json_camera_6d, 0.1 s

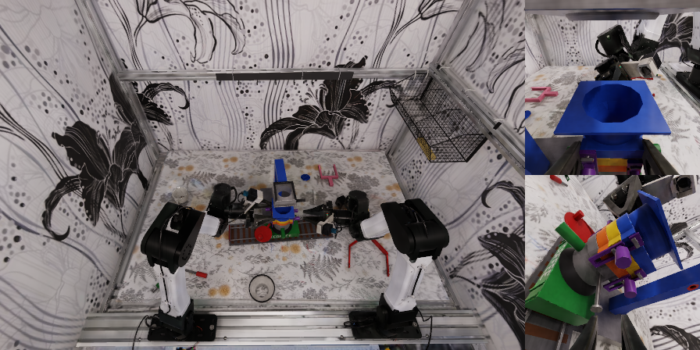R 163 147 913, -97 -3 24, -3 -96 -27, 23. L 30 128 866, 99 5 12, 4 77 -64, 54. Camera 897, -1 -64 -77
{"right": {"position": [0.163, 0.147, 0.913], "rotation": [-0.239, 0.266, -0.934, -0.033, -0.963, -0.266], "gripper": 0.023}, "left": {"position": [0.030, 0.128, 0.866], "rotation": [0.119, -0.636, -0.763, 0.039, 0.771, -0.636], "gripper": 0.054}}

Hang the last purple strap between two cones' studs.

{"right": {"position": [0.162, 0.134, 0.897], "rotation": [-0.212, 0.339, -0.916, -0.029, -0.940, -0.341], "gripper": 0.023}, "left": {"position": [0.028, 0.137, 0.873], "rotation": [0.136, -0.674, -0.726, 0.046, 0.737, -0.675], "gripper": 0.014}}
